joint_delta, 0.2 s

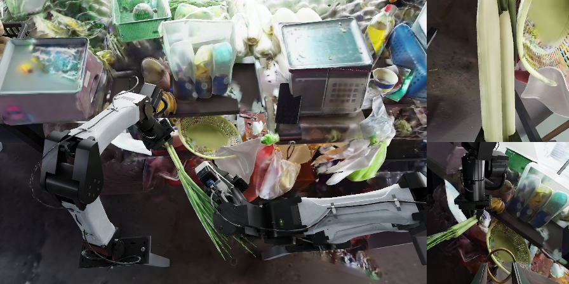R joints 89 70 48 -9 59 7, 150 5 158, 87 42 -26, 49 -81 33, 24. L joints -19 108 80 -59 19 -50, 316 138 -18, -7 -32 -94, 51 -82 24, 17. Camera -83 10 751, 47 -3 -88, -7 -100 -1

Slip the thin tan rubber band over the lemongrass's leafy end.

R502482512514505486497 L507490530504522484483
